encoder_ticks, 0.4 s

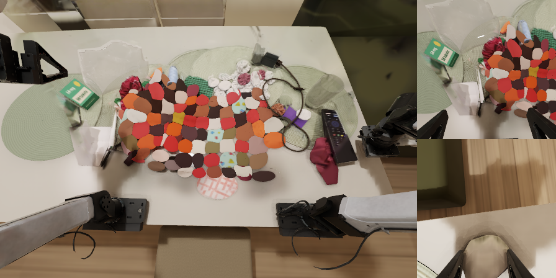R joints -36 100 51 -26 25 55, 224 -565 22, -6 -49 -87, -100 9 2, 51. L joints 13 76 98 -83 6 12, 277 354 318, 50 0 -87, -2 -100 -1, 95. Camera 56 4 557, 34 2 -94, 3 -100 -1
1633,3184,2629,1754,2337,2672,51,2195,2914,3166,1103,2121,2188,95

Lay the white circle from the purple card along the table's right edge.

1633,3182,2633,1748,2337,2672,65,2195,2914,3166,1103,2121,2188,95
